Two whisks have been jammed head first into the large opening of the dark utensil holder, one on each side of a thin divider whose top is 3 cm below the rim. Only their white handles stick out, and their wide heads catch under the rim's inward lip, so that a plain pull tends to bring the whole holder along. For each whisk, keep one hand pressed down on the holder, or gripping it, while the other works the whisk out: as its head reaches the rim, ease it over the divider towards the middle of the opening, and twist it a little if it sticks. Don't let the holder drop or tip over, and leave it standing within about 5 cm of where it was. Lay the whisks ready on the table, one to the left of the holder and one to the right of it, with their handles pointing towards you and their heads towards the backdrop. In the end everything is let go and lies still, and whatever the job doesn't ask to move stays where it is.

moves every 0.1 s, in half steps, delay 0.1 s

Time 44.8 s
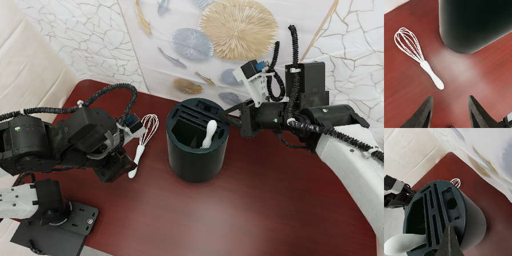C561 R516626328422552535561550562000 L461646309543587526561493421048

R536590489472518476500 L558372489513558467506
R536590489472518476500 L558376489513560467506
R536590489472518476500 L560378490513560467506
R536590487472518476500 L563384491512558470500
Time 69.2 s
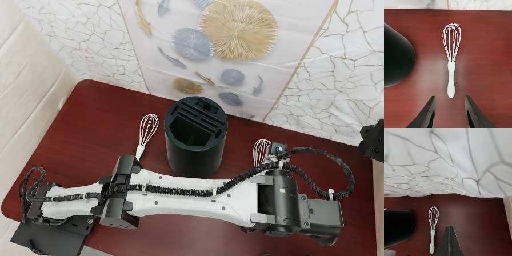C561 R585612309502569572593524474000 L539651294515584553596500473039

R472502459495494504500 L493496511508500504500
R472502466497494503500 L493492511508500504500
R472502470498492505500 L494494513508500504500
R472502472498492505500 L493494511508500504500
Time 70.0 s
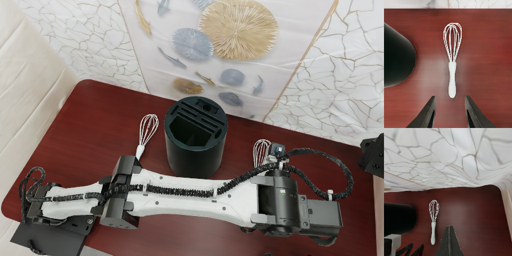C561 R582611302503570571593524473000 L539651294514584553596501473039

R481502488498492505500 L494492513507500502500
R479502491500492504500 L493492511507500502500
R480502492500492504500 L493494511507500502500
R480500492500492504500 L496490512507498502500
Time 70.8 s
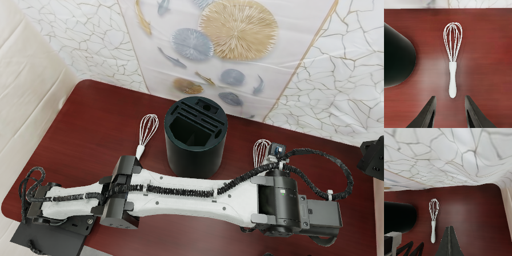C561 R582611301503571571593524473000 L539651294514584553596501472039

R480500492500494504500 L493496511508498504500
R480500492500494504500 L493496511508498504500
R482500492500494504500 L493498511508498504500
R482500492500494504500 L493498511508498504500
R485500493500494504500 L493498511508498504500
R485500495500494504500 L493498511508498504500
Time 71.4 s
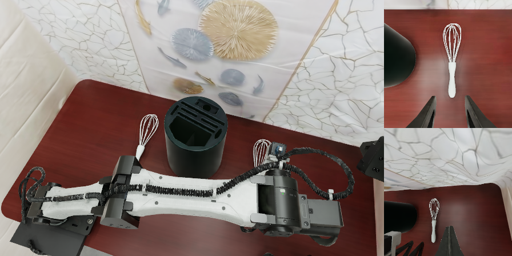C561 R582611301503571571593524473000 L539650294515584553596500472039

R485500495500494504500 L493498511508498504500
R485500495500494504500 L493498511508498504500
R485500495500494504500 L495498510507498502500
R486500497501494504500 L496498508
R486500497501494502500 L498500505
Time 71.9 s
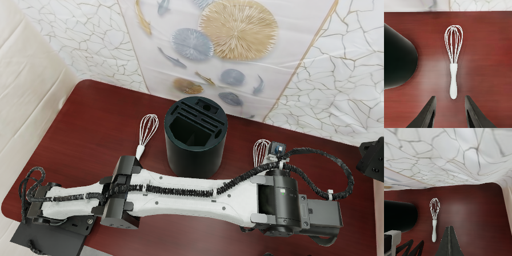C561 R581611301502571571593524473000 L539650295514583554596502473039

R486500497501494502500 L498500505
R488500496 L497502503
R488500496 L497502503
R488500496 L497502503
R488500496501494502500
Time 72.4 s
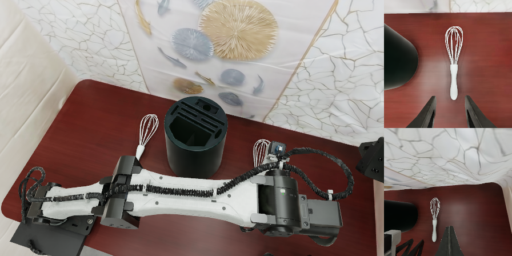C561 R581611301502571571593525473000 L539650295514582555596502473039

R488500496
R488500496501494502500
R489500498501494502500
R489500498501494502500
R489500498499494503500 L503494501
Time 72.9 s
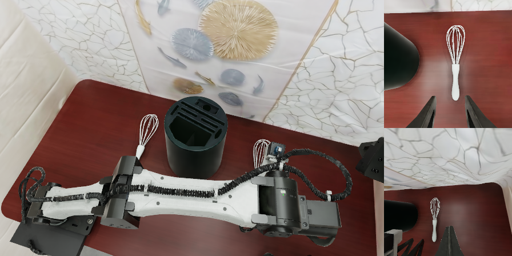C561 R581611301502571571593524473000 L538651295512582555596504473039

R489500498499494503500 L504490500
R489500498499494503500 L506490500
R489500498 L506490500
R489500498499494503500 L506490500
R490498497 L506488500
R493498498 L506490500
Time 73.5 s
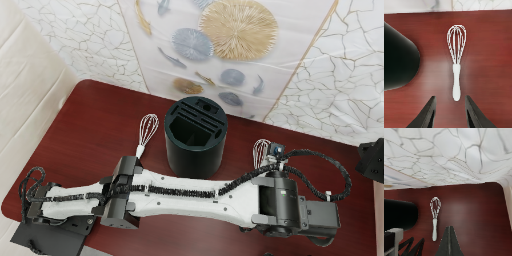C561 R581612300501571570593525474000 L538652295512582556596505473039

R496496500 L506490500
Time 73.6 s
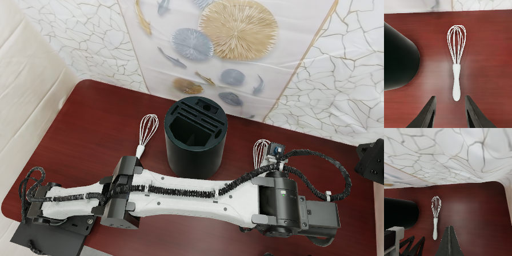C561 R580612300500571570593525475000 L538652295512582556596505473039

done
